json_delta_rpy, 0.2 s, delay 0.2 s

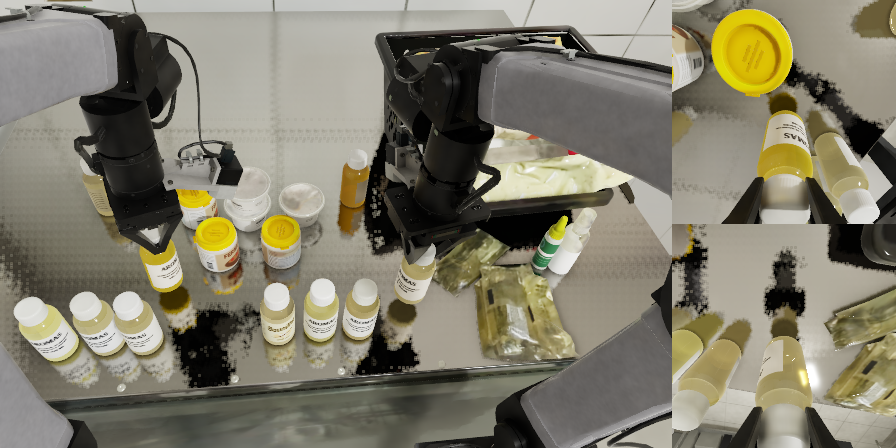R 234 -155 117, -2 0 -100, 22 -98 -1, 29. L 280 170 112, -6 1 -100, -93 -36 5, 29. Camera -98 16 580, 63 -12 -77, -11 -99 6

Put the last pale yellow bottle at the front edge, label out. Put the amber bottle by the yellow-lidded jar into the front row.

{"right": {"position": {"x": -6.0, "y": 4.7, "z": -3.1}, "rotation": {"roll": -0.1, "pitch": -0.1, "yaw": 7.9}, "grip": 0.19}, "left": {"position": {"x": -14.7, "y": -8.9, "z": -2.1}, "rotation": {"roll": 0.1, "pitch": 0.0, "yaw": -7.7}, "grip": 0.19}}
